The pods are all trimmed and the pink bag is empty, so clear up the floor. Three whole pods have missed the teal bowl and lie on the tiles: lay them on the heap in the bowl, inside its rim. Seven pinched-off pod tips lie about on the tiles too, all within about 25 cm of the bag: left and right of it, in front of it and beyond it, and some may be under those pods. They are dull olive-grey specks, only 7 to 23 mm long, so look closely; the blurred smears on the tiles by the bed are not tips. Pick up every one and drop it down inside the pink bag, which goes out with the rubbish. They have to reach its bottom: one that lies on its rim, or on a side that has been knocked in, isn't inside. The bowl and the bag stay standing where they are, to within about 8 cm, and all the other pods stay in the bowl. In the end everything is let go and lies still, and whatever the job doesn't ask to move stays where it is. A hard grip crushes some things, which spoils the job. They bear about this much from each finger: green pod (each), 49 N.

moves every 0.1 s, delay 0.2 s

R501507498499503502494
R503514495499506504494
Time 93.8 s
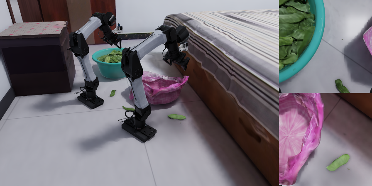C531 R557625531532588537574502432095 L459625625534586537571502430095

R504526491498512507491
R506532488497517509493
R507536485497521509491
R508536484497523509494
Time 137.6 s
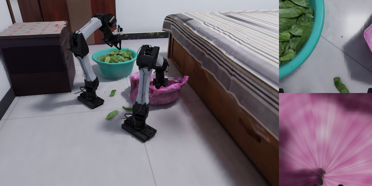C531 R541691580512595530599492487023 L459629623532588534573500431088

R505447501503510496500 L496522491496489502494
R505446490503511497500 L495522492496489502494
R507443483503512498500 L496523492496489502500
R507451485503511498500 L496517494498491501500
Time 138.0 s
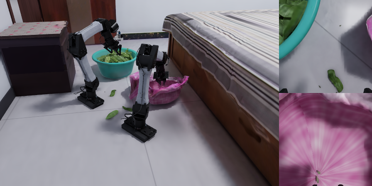C531 R542680584517593531597489480023 L458638618527592528578497437080

R509454480503511499500 L497517494498491501494
R511457473503512500500 L497518493498491502494
R512455468503512501500 L496522491496491502500
R509457475504510500500 L496518493497492502500
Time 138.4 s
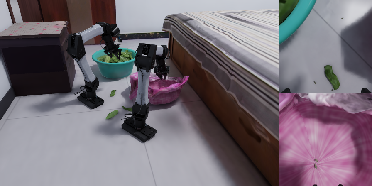C531 R544669580519593532596489473023 L457645615523594526582496443074

R508457475505509500500 L496518493497491502494
R507460471504509500500 L496519492498491502494
R508459466504510501500 L496523489496491503500
R506463472505509501500 L495518492497492502500
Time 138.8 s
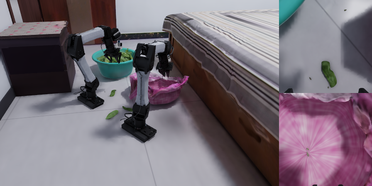C531 R548659572522592531593490464023 L457651611519596522586495449069

R505462472506508501500 L496518493497491502493
R504464469505508501500 L495520492497491502493
R505462465505509501500 L495524489496491503500
R503465471505508500500 L495519491497492503500
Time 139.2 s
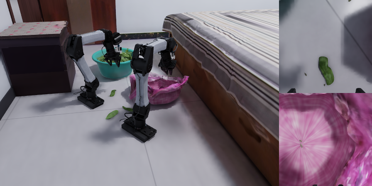C531 R551651563523592532589493455023 L456658608516597518589494455062

R502465470505507500500 L496518492498492503500
R502466468505507500500 L495519491498491503500
R503464463505508501500 L494523489497491504500
R501468470505506500500 L494519491497492503500
